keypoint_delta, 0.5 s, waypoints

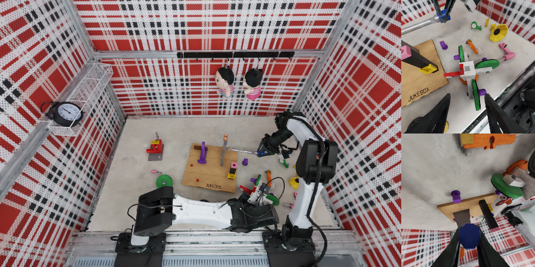R 294 748 494, -53 83 -13, -17 -26 -95, 26. L 217 741 254, 43 68 60, 78 6 -62, 62. Camera 880, 0 77 64, 100 0 0

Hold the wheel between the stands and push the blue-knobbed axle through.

R500500501496493475504506524 L517516510493502509474509497
